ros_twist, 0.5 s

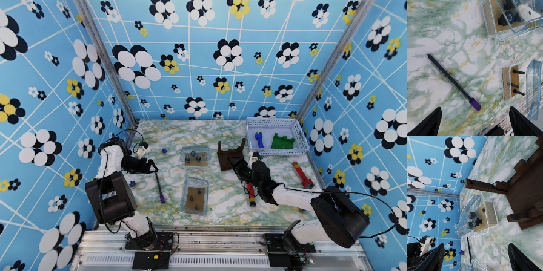R 325 -69 139, 75 58 -32, -8 -40 -91, 77. L 278 333 141, 16 -51 -84, -22 -85 48, 77. Camera -124 65 896, 64 1 -77, 1 -100 0

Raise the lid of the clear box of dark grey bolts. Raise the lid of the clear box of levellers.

right_twist: {linear: {x: -0.006, y: 0.085, z: -0.026}, angular: {x: 0.27, y: 0.20, z: 0.14}}
right_gripper: {position: 0.076}
left_twist: {linear: {x: -0.063, y: -0.045, z: -0.003}, angular: {x: -0.42, y: 0.17, z: 0.01}}
left_gripper: {position: 0.076}
